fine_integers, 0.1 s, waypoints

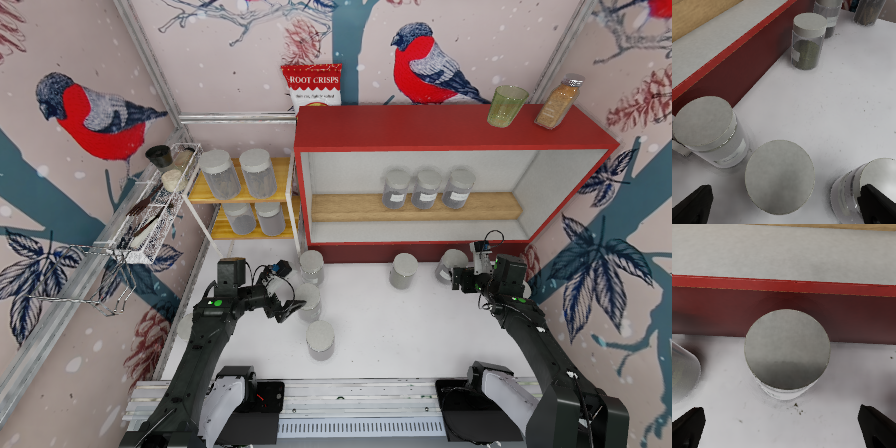R 310 -333 150, 79 5 -61, 6 -100 1, 91. L 226 179 193, 43 -74 -51, -86 -51 1, 92. Camera -123 66 883, 65 0 -76, -1 -100 0
30952,-33332,14967,-27957,-924,-13812,9074,22629,17851,19311,20576,-11683,11596,9180

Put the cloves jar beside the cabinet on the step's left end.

30772,-33199,15946,-27209,2917,-17468,9179,22667,17895,19325,20675,-11633,11587,9180
